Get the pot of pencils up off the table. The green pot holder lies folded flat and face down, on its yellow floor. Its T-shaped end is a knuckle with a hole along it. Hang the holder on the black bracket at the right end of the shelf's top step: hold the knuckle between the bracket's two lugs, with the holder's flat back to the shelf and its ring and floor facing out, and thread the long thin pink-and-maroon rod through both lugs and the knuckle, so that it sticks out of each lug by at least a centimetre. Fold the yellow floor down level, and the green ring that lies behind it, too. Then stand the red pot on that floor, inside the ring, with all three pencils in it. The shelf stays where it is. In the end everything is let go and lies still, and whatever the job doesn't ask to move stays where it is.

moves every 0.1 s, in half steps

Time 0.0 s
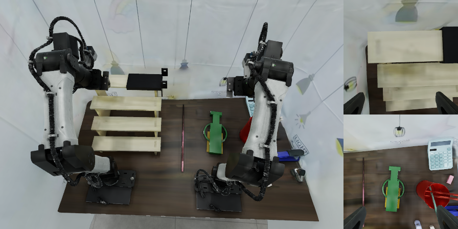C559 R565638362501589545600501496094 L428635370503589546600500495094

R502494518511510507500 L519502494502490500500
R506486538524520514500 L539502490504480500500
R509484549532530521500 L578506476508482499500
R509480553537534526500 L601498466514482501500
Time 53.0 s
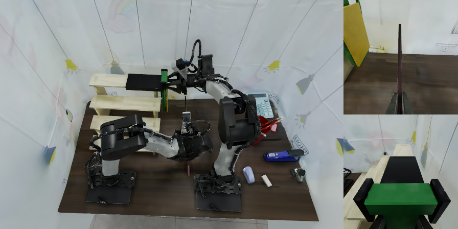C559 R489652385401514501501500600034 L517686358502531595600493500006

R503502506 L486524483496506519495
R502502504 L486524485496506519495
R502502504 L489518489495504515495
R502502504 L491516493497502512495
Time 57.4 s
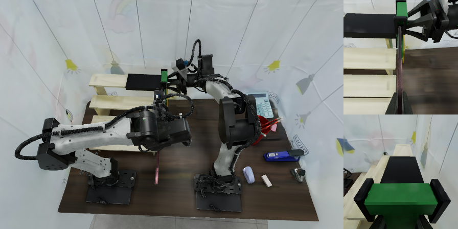C559 R489652385401514501501500600034 L490644342502558581600501497006

hold
hold
hold
L500500502498502500495
L502500504
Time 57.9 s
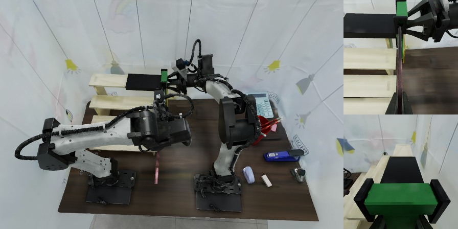C559 R489652385401514501501500600034 L490644343501558581600502497006

L502500504
L502500504496502498495
L502500504
L501500506496502498495
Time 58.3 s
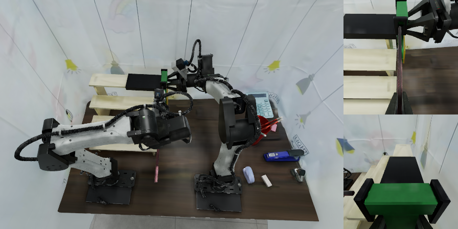C559 R489652385401514501501500600034 L490644344501559581600502497006

L502498504
L502498504496504498495
L502498504
L501498506
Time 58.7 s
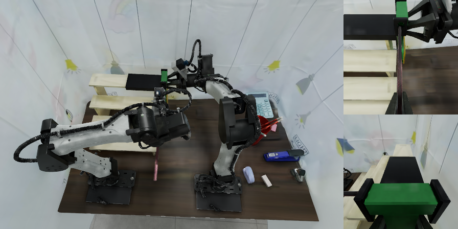C559 R489652385401514501501500600034 L490644345502560580600502496006

L502498504
hold
L504500498
hold
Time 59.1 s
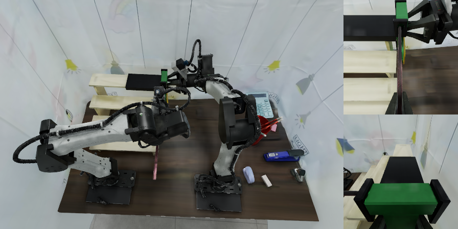C559 R489652385401514501501500600034 L490644345502560580600502496006

hold
L504500502
L505498506
L503498508498502498495
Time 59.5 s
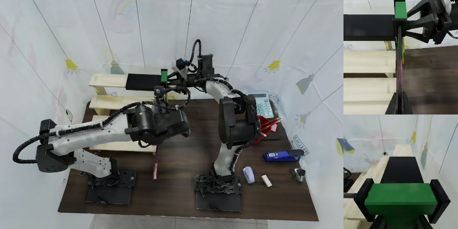C559 R489652385401514501501500600034 L490644346503561579600502495006

L503498510
L503498510
L505498510
L505498510
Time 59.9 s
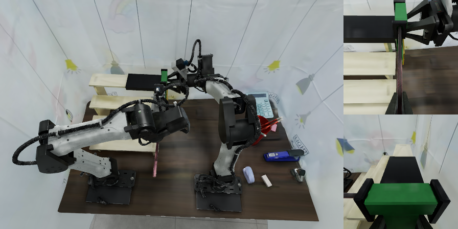C559 R489652385401514501501500600034 L490644347503561579600501495006

L503498510
L503500510
L503500510
L505500510
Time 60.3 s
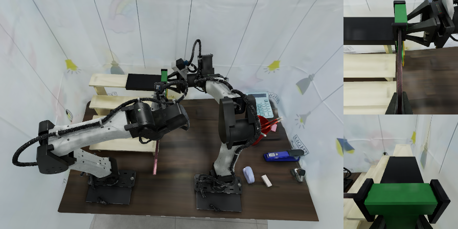C559 R489652385401514501501500600034 L490644349503561579600502495006

L505498512
L503498512
L501498510498500498495
L503500506
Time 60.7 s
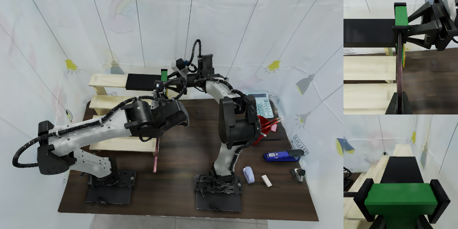C559 R489652385401514501501500600034 L490644351503562579600502495006

L504500504
L506498501
L504498502
L504498502
L504496502
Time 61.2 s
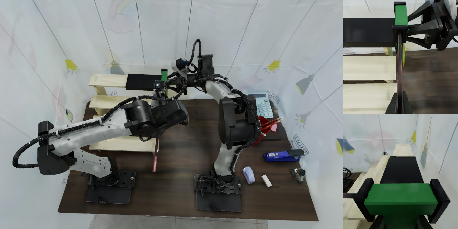C559 R489652385401514501501500600034 L490644351503562578600502495006

L504496502
L504498502
L502498502
L502496500
hold
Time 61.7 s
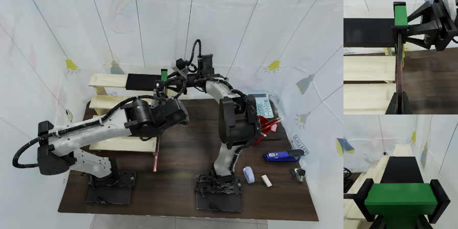C559 R489652385401514501501500600034 L490644351503562578600501495006

hold
L505498506
L505496512502502500495
L506496518
L506496519
L506498519
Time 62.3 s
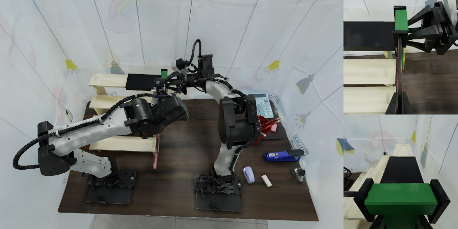C559 R489652385401514501501500600034 L490643353503562579600501495006

L508500517
L508500517
L508500519
L508500521
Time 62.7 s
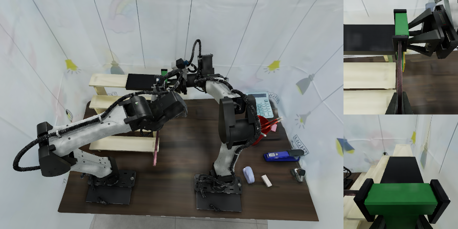C559 R489652385401514501501500600034 L490643356504562578600501495006

L510500521
L510500521
L510500523
L510500523
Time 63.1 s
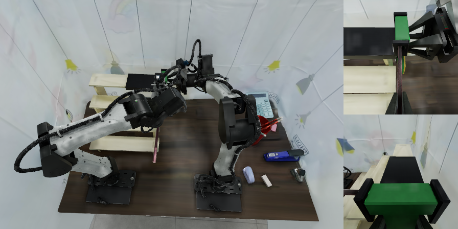C559 R489652385401514501501500600034 L490643359504562578600501494006

L510500523
L508500523
L508500523
L508500517
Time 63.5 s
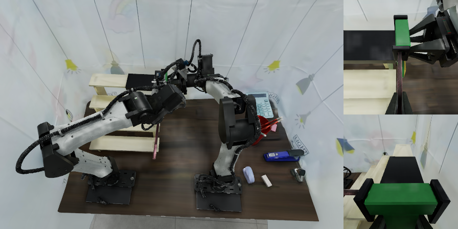C559 R489652385401514501501500600034 L490643361504562578600501494006

L509498513
L509498509
L509500507
L507500507
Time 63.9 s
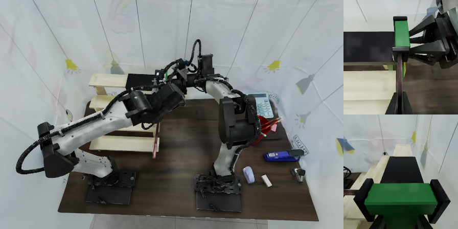C559 R489652385401514501501500600034 L490643362504562578600501494006

L507500507
L507500505
L504498504
L502496502
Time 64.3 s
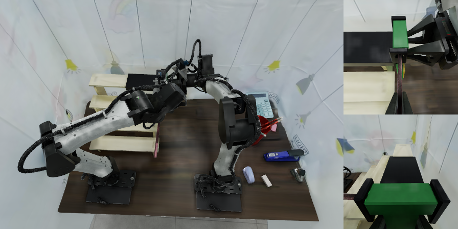C559 R489652385401514501501500600034 L491644362504562578600501494006

L500494502
L500494502
L500496500
hold
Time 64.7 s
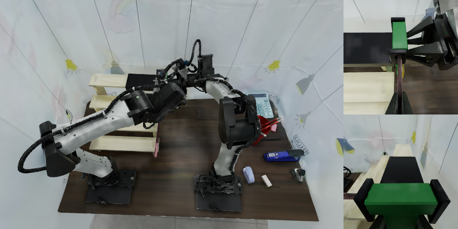C559 R489652385401514501501500600034 L491643362505562578600501494006

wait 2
L500498504
L501498508
L499498512
L499500512502498500495
L501500512
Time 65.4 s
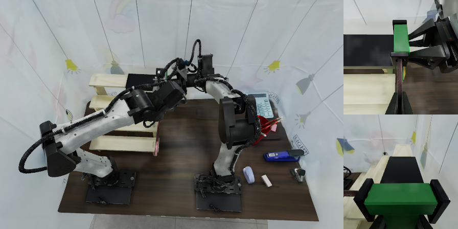C559 R489652385401514501501499600034 L491643364504562579600501495006

L503500512
L504500516
L504500518
L504500520
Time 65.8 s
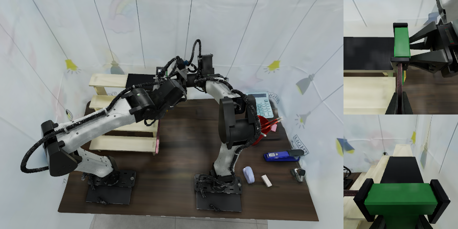C559 R489652385401514501501499600034 L490643366503561579600502495006

L504498522
L506498521
L506498523
L504498524
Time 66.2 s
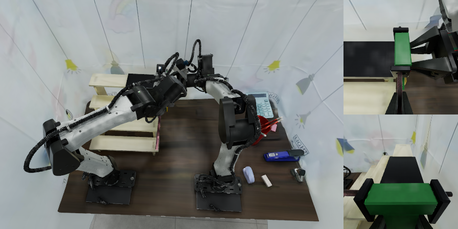C559 R489652385401514501501499600034 L490643369502561579600502496006

L502498524
L504498516
L503498510
L502498504
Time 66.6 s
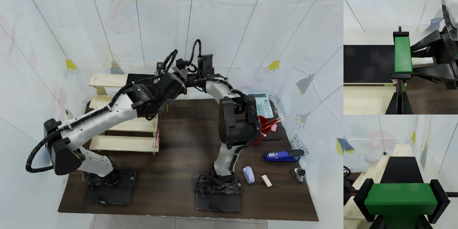C559 R489652385401514501501499600034 L490643371503561579600502495006

L502498504
L502498504
L502498504
hold
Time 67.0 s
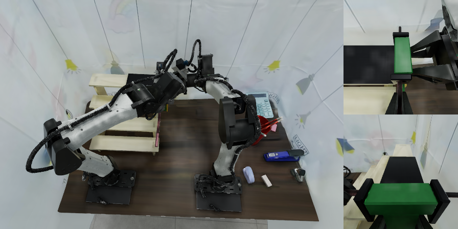C559 R489652385401514501501499600034 L490643372503561579600501495006

hold
hold
hold
hold
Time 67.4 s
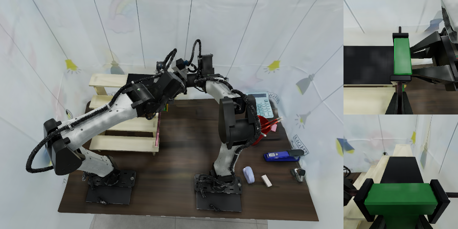C559 R489652385401514501501499600034 L491643372504561579600501495006

hold
R500500502 L502500500500500500531
L500500498500500500531
R500506500 L494484479497500506522
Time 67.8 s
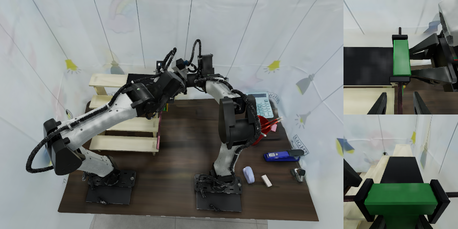C559 R489652385401514501501499600034 L491642372504561579600500495035

R498510500 L488470459491502511500
R500510500 L459454450487504511512
R500510500 L430454447483504512512
R500512500498500498514 L388476451479502514522
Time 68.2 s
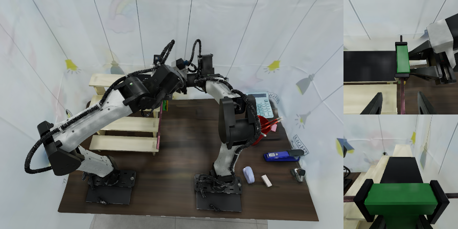C559 R489651385401514501501499600034 L488633369505562578600500494051

R500512500498500498512 L361482454477502510516
R517510506496508498511 L349488455475504511524
R533506513494516499500 L359496454473510511516
R541512506484526498500 L361496462475502509524
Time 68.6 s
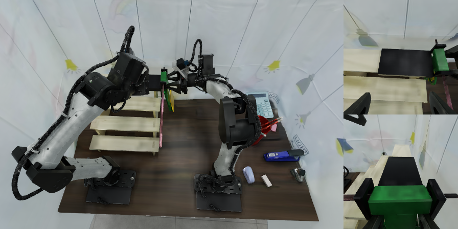C559 R490652386401514503503499600045 L463627367499566575600500501081

R548516499474536497500 L360490468480494504516
R545518491465542495500 L413498471484500502508
R537516488459546494500 L467508469486510501500
R535520492457550494500 L513516471486518501500
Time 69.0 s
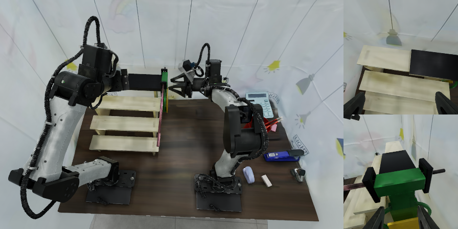C559 R496653384403517517519513597045 L446624367493568573600501508093

R538524494455552494500 L515518474488514499500
R536530500453554495500 L512516477490510499500
R533534505453556495500 L510516479490508499500
R525538508451556493500 L508514481492506499500
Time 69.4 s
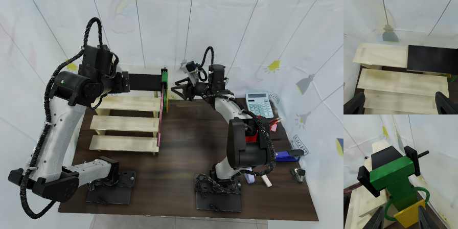C559 R501654383409524534540530587045 L447625365496571570600502505093

R517542506451556493500 L505508485496504500500
R512546503451556493500 L501504492
R510554497447556493500 L499502494
R514558497445556494495 L498504498
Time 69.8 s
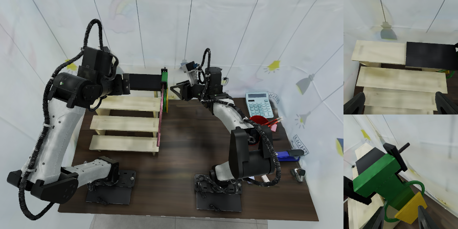C559 R500656384418533548558543569044 L448625364497571570600501503093

R516558496447558493495 L498506502
R518558494447558493500 L498506502
R517556492449558493500 L498506502
R521554492449558491500 L498506502
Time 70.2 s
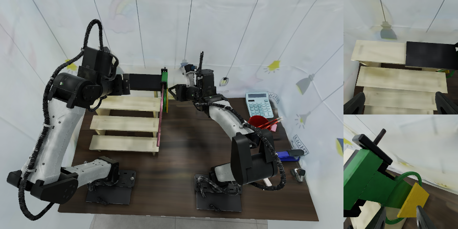C559 R499661383430546555571555545041 L448625363497572570600501503093

R523550494451558491500 L498504502
R524538496455558491495
R522528500457558490495
R514522503463550492500
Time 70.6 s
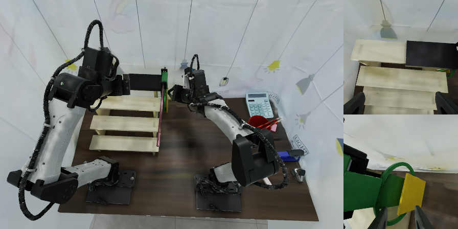C559 R498664382443558558578560518036 L448626363497572569600502503093

R506524503467544491500
R510532503473534491500
R516538500479526490500
R520532500487518491500
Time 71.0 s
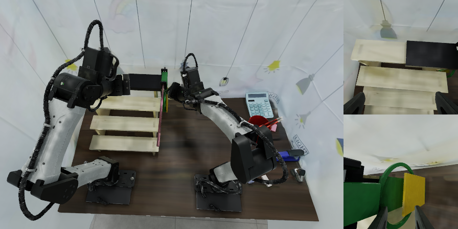C559 R497664382449564558580560503036 L448626363497572569600502503093

R520526502491514491500
R516524502493512491500
R516522502493510491500
R512520501495508492500
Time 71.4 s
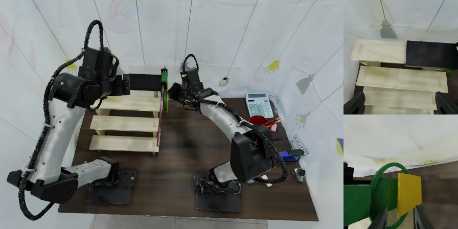C559 R499666382453567558581559498036 L448626363497572569600502503093

R508512501497506494500
R504506500
hold
hold
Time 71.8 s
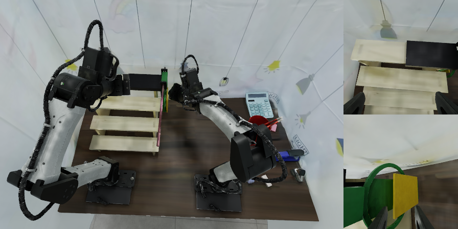C559 R500667382456568559582557496036 L448626363497572569600502503093

hold
hold
R479504508502498502500
R459508516504500504500
R462518518506500503500
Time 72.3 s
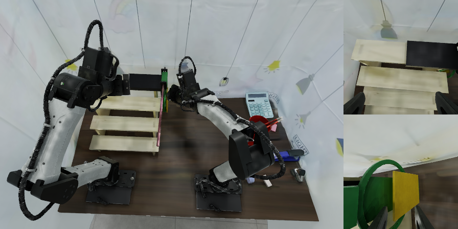C559 R497671382456570556583556495036 L448626363497572569600502503093

R472514521511502505500
R492522517509502505500
R497544506504500504500
R492542499502496504500
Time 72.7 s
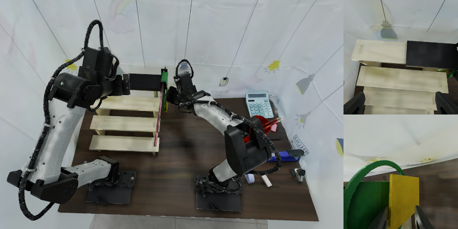C559 R496675383457569558583555495036 L448626363497572569600502503093

R490526497502492504500
R510508499505492506500
R528504499507490505500
R554512497507490505500
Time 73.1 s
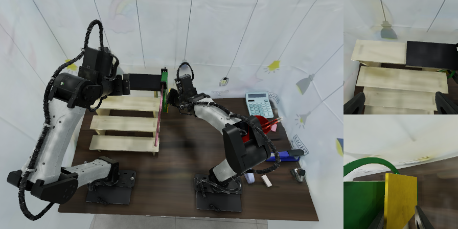C559 R498679384457570557583556495036 L448626364497572570600502503093

R576512496511492505500
R580518496513492505500
R574522499515490507500
R560532500515490507500
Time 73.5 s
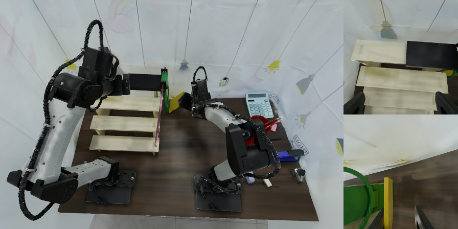C559 R513686383459570558583555491036 L448626364497572570600502503093

R552542501515490507500
R532548499515490505500
R520554500513488505500
R508556495506488503500
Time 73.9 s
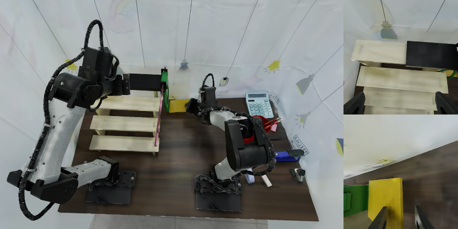C559 R520696383459570559583556491036 L448626364497572570600502503093

R503552492504490504500
R499534488500492504500
R498524482496492502500
R499502470490496501500
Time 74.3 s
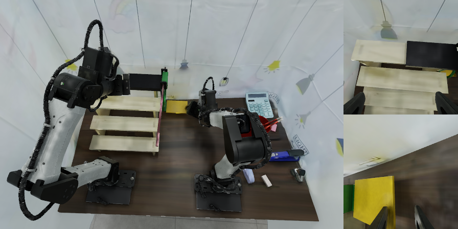C559 R520700383458569559582556492036 L448626364497572570600502503093

R496484460488496501500
R487444455490498501500
R482404458494502501500
R459376470
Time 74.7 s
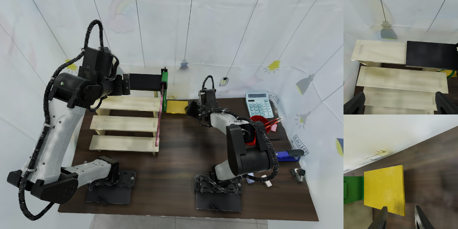C559 R518691378458571556583556491036 L448626364497572570600502503093

R447372475502504500500
R439388472500504500500
R438402468498506500500
R435410476500506502500
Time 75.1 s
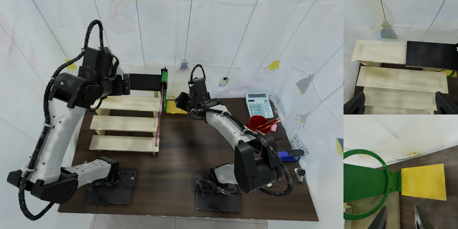C559 R505673376456569557582556495036 L448626364497572570600502503093

R434412487504506502500
R435436495504504502500
R438464500504502502500
R465502510
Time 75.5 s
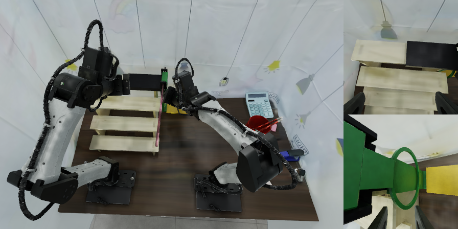C559 R492663374454567558582558499036 L448626364497572570600502503093

R489520515
R502516520500504500500
R502514518502500500500
R514506517504498502500
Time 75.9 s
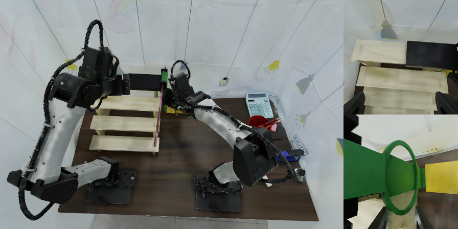C559 R492667375456570556583555496036 L448626364497572570600502503093

R528500515504496504500
R546502515507494505500
R555506510509492505500
R565514504511492505500
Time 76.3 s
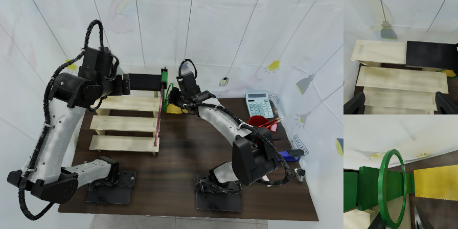C559 R500670378458571557583555493036 L448626364497572570600502503093

R564510502513490507500
R561516502515490507500
R555526503517490506500
R542540500515490507500
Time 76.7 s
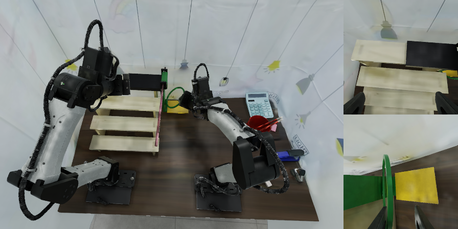C559 R512678378460571558583555491036 L448626364497572570600502503093

R532546499515490507500
R518540498513488507500
R508538499513488505500
R500534498509490505500
